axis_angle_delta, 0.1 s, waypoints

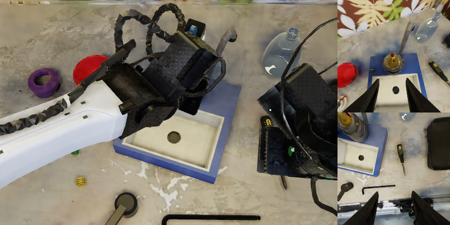R 198 -189 198, 34 -3 -94, -9 -100 0, 65. L 364 -31 166, 67 -24 -71, -39 -92 -6, 53. Camera 4 0 696, 48 0 -88, 0 -100 0

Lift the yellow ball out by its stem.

right position: 0.0 0.0 0.0; rotation: 0.11 0.99 -0.10 0.3; gripper: 6.6
left position: 1.0 -0.9 0.8; rotation: -0.06 -0.60 0.79 4.3; gripper: 5.4
